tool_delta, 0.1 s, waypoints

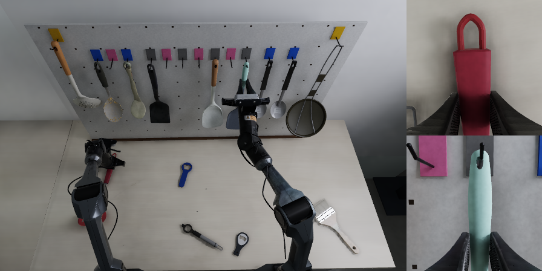R 155 734 697, -3 -24 97, 100 1 4, 19. L -408 1165 582, -2 99 14, 99 4 -14, 26. Camera 1181, 1 84 54, 100 -1 0

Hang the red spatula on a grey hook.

R499500502499501500481 L502503497500500501474
